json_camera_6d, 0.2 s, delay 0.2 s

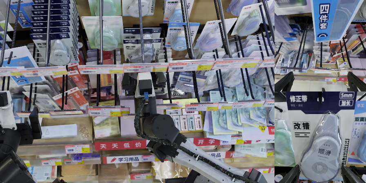R 13 -77 855, -7 -100 7, 100 -7 1, 73. L -311 56 840, -7 -57 82, 100 -7 4, 93. Camera 1213, 0 -36 -93
{"right": {"position": [0.013, -0.077, 0.855], "rotation": [0.007, -0.066, -0.998, 0.997, -0.073, 0.012], "gripper": 0.073}, "left": {"position": [-0.311, 0.056, 0.840], "rotation": [-0.033, -0.822, -0.569, 0.997, -0.067, 0.039], "gripper": 0.093}}

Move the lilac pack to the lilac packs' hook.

{"right": {"position": [0.043, -0.033, 0.850], "rotation": [-0.004, -0.094, -0.996, 0.995, -0.101, 0.006], "gripper": 0.067}, "left": {"position": [-0.311, 0.056, 0.839], "rotation": [-0.033, -0.822, -0.569, 0.997, -0.067, 0.039], "gripper": 0.093}}
